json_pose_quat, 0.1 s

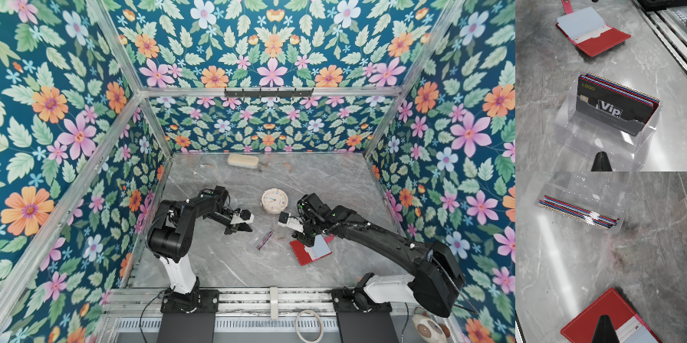R 200 -80 120, 10 43 -90, 94 -32 -5, 0. L 241 100 82, -24 -82 -52, -97 26 3, 0. Camera -110 62 911, 62 0 -78, 0 -100 0
{"right": {"position": [0.200, -0.080, 0.120], "rotation": [0.152, -0.795, -0.561, -0.171], "gripper": 0.000}, "left": {"position": [0.241, 0.100, 0.082], "rotation": [0.396, 0.537, -0.687, 0.288], "gripper": 0.000}}

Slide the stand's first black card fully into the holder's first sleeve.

{"right": {"position": [0.199, -0.062, 0.127], "rotation": [0.175, -0.708, -0.661, -0.176], "gripper": 0.013}, "left": {"position": [0.239, 0.078, 0.073], "rotation": [0.394, 0.541, -0.679, 0.300]}}
